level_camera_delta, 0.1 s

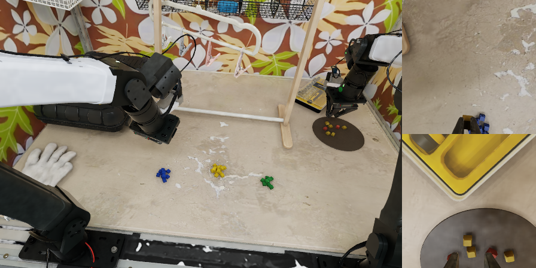R 447 495 598, -1 99 13, 100 0 5, 24. L -80 443 426, 18 91 37, 90 0 -43, 7. Camera 539, 2 71 71, 100 -3 0

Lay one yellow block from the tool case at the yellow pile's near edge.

R501501500500500500499 L524505491503507497495
